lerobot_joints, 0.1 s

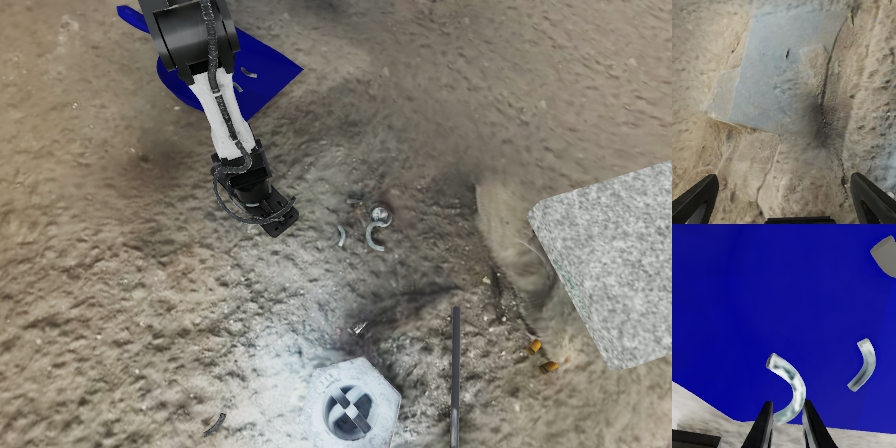R joints -112 91 51 -54 0 -36, -88 -619 40, 2 5 -100, -97 -24 -3, 20. L joints 12 78 98 -83 7 12, 280 439 309, 46 -2 -89, -2 -100 1, 94. Camera 151 -13 772, -27 -28 -92, -72 69 0
{"right_j1.pos": -111.8, "right_j2.pos": 90.7, "right_j3.pos": 51.4, "right_j4.pos": -53.8, "right_j5.pos": 0.0, "right_j6.pos": -35.6, "right_grip.pos": 22, "left_j1.pos": 12.1, "left_j2.pos": 77.9, "left_j3.pos": 97.7, "left_j4.pos": -83.5, "left_j5.pos": 6.7, "left_j6.pos": 11.6, "left_grip.pos": 100}

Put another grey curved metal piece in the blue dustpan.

{"right_j1.pos": -112.4, "right_j2.pos": 92.3, "right_j3.pos": 49.1, "right_j4.pos": -47.4, "right_j5.pos": 0.4, "right_j6.pos": -37.6, "right_grip.pos": 0, "left_j1.pos": 12.1, "left_j2.pos": 77.9, "left_j3.pos": 97.7, "left_j4.pos": -83.5, "left_j5.pos": 6.7, "left_j6.pos": 11.6, "left_grip.pos": 100}
